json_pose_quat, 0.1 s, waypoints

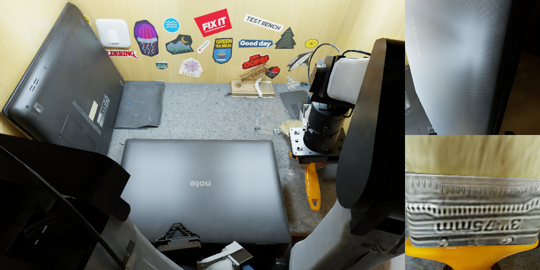R 262 -244 40, 5 -14 -99, -7 -99 13, 27. L 101 33 34, 82 12 -56, -55 -6 -83, 51. Camera -80 -2 550, 64 -1 -77, -1 -100 1
{"right": {"position": [0.262, -0.244, 0.040], "rotation": [0.068, 0.997, -0.031, 0.025], "gripper": 0.027}, "left": {"position": [0.101, 0.033, 0.034], "rotation": [0.359, -0.659, 0.586, -0.305], "gripper": 0.051}}

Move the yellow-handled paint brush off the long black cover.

{"right": {"position": [0.221, -0.244, 0.040], "rotation": [0.059, 0.998, 0.025, 0.016], "gripper": 0.017}, "left": {"position": [0.100, 0.032, 0.033], "rotation": [0.360, -0.658, 0.587, -0.305], "gripper": 0.052}}
